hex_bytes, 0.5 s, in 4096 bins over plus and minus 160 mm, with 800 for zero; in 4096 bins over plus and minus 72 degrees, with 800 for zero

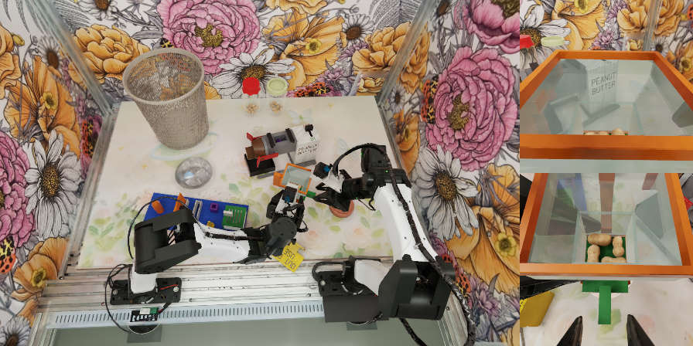R 177 769 385, -67 70 24, 34 1 94, 37. L 99 782 390, 35 14 93, 94 0 -35, 50. Camera 937, 0 86 51, 100 0 0

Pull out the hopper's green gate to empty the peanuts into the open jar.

7FB80D9567E38107FE9E88097F38058078057FC95E
